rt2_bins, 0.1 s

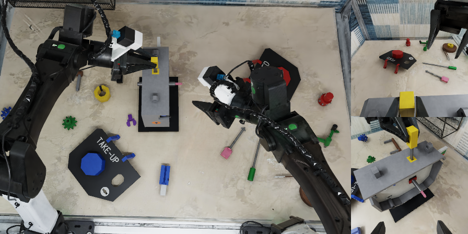R 329 -77 254, 45 73 -52, 86 -50 3, 57. L 403 55 268, 1 -96 -28, -100 -1 -1, 15. Camera 33 -11 1002, 30 0 -95, 3 -100 1

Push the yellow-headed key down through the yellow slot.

0 128 128 128 128 128 128 98 128 128 125 128 128 128 218
